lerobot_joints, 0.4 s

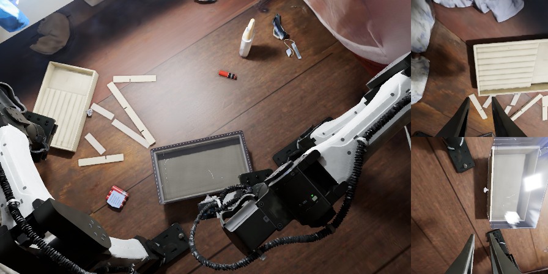R joints 96 75 75 -80 5 28, -8 -11 193, 7 18 -98, 92 -39 0, 24. L joints 6 106 83 -59 -4 -33, 376 302 95, 15 9 -98, 64 -77 3, 37. Camera 46 56 856, 15 -10 -98, -56 -83 0
{"right_j1.pos": 95.6, "right_j2.pos": 75.3, "right_j3.pos": 75.0, "right_j4.pos": -80.0, "right_j5.pos": 5.4, "right_j6.pos": 28.2, "right_grip.pos": 26, "left_j1.pos": 5.7, "left_j2.pos": 105.7, "left_j3.pos": 83.3, "left_j4.pos": -58.5, "left_j5.pos": -4.2, "left_j6.pos": -33.4, "left_grip.pos": 39}

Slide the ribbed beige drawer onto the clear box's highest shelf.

{"right_j1.pos": 95.9, "right_j2.pos": 75.6, "right_j3.pos": 75.3, "right_j4.pos": -80.3, "right_j5.pos": 5.9, "right_j6.pos": 28.5, "right_grip.pos": 27, "left_j1.pos": 7.1, "left_j2.pos": 109.1, "left_j3.pos": 83.0, "left_j4.pos": -53.5, "left_j5.pos": -7.7, "left_j6.pos": -34.8, "left_grip.pos": 38}
